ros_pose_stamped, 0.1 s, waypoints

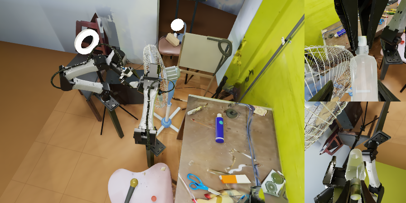R 124 -23 300, 5 70 -71, -87 -32 -38, 17. L 139 32 260, 21 -89 -41, -96 -10 -26, 69. Camera -278 -524 1127, 38 37 -85, 70 -71 0
right_pose: {position: {x: 0.1238, y: -0.0232, z: 0.2995}, orientation: {x: -0.793, y: 0.475, z: 0.170, w: 0.341}}
right_gripper: {position: 0.0169}
left_pose: {position: {x: 0.1387, y: 0.0316, z: 0.2603}, orientation: {x: 0.574, y: -0.613, z: 0.470, w: 0.272}}
left_gripper: {position: 0.0689}

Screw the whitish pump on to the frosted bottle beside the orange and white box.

right_pose: {position: {x: 0.1240, y: -0.0274, z: 0.3053}, orientation: {x: -0.802, y: 0.453, z: 0.151, w: 0.359}}
right_gripper: {position: 0.0000}
left_pose: {position: {x: 0.1296, y: 0.0337, z: 0.2471}, orientation: {x: 0.591, y: -0.609, z: 0.440, w: 0.293}}
left_gripper: {position: 0.0695}
